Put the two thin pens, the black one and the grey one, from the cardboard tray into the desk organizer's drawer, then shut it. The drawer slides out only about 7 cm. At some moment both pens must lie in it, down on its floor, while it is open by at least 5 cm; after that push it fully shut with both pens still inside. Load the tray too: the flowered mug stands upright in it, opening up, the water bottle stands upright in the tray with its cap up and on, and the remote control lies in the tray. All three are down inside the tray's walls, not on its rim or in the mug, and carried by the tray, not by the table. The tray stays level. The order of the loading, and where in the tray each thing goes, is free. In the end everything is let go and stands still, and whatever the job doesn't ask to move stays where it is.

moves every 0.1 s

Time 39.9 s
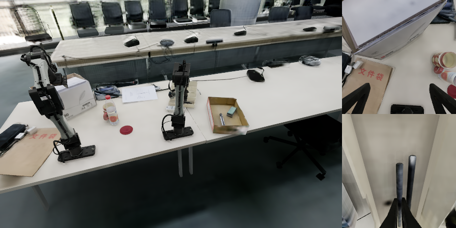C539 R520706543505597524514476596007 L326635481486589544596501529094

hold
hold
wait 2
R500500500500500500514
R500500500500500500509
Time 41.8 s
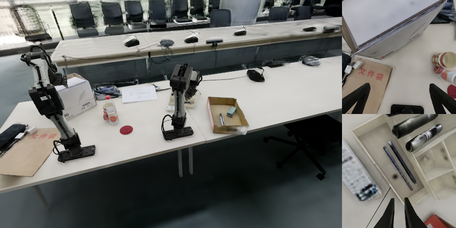C539 R527691532484591538570483569016 L326635481486589544596501529094

R530489492525553531500
R531492501532552525500
R530495510535551519500
R521506513532544515500
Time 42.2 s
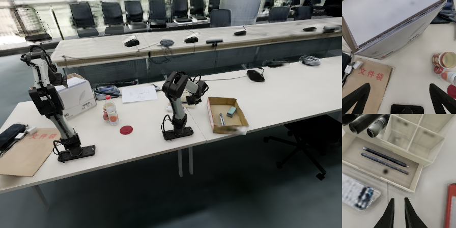C539 R533696525492576565598493520016 L326635481486589544596501529094

R516511516528538511500
R513507522519525506500
R512502526511515502500
R515496534507509499500
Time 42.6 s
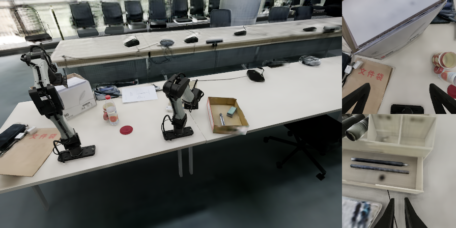C539 R531703528500568574600501499016 L326635481486589544596501529094

R514497535504507499500
R513494540504507498500
R513490544505507497500
R511490545505506497500
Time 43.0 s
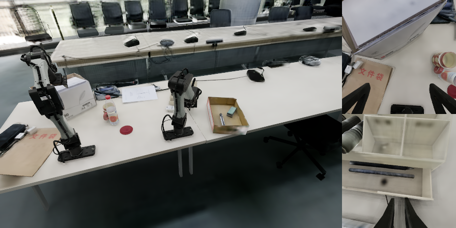C539 R530705536500569573600503498016 L326635481486589544596501529094

R510491545505505497500
R509492542505504497500
R507493538504504497500
R509493528504504498500
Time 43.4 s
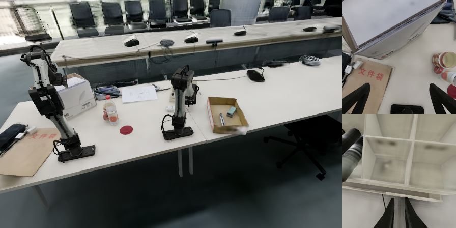C539 R529705545499569573600502499016 L326635481486589544596501529094

R511493520504505498500
R512494514504505498500
R512495512504505498500
R512495512504504498500
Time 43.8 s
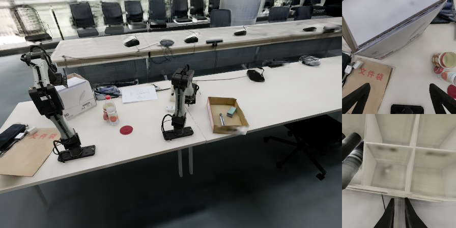C539 R529704546499568573600502499016 L326635481486589544596501529094

R511495512504504498500
R510495511503504498500
R508494509503503498500
R506495506503502498500
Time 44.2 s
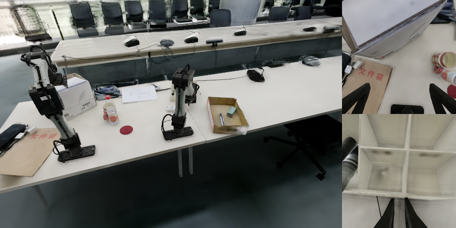C539 R531704549503567575600501496016 L326635481486589544596501529094

R503497503
hold
hold
hold
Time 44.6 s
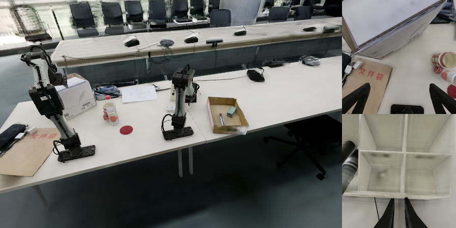C539 R532703550504565576600500495016 L326635481486589544596501529094

R499502499
R499502499
R499502498
R499502498
R499502498
R499502498
R499502498
R499502498
R499502498
R499502498
R499502498
R499502498
R489504474492494502500
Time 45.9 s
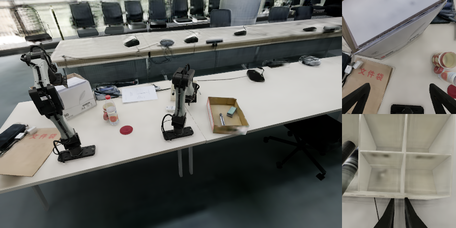C539 R532703550504565576600500495016 L326635481486589544596501529094

R478506451485488504500
R462494436477470504540
R453482432472454504540
R453476443470443500539
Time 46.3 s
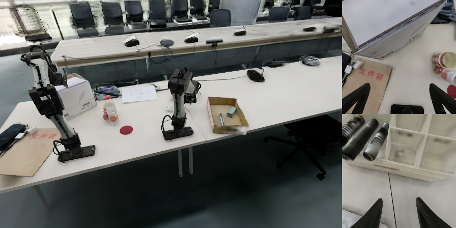C539 R526698538490576564598498519059 L326635481486589544596501529094

R454472451470439497518
R455479454470437492509
R456488454469438488500
R455501454471442485500
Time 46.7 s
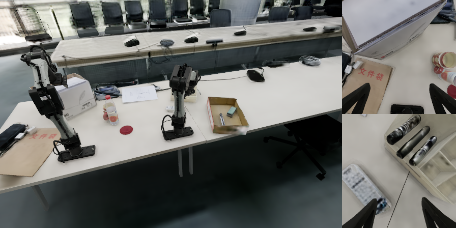C539 R518688535474590536572492569072 L326635481486589544596501529094

R461505456475447482500
R468506460480455483500
R474505466484462485500
R481503472487473490500
